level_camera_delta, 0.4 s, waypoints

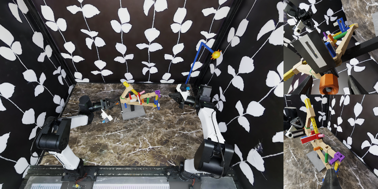R 182 595 484, -86 19 48, 46 -12 88, 0. L -159 681 490, 96 0 26, -12 89 45, 59. Camera 892, 1 77 64, 100 -1 0

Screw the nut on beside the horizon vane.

R500500500500500500500 L494498500461502485501
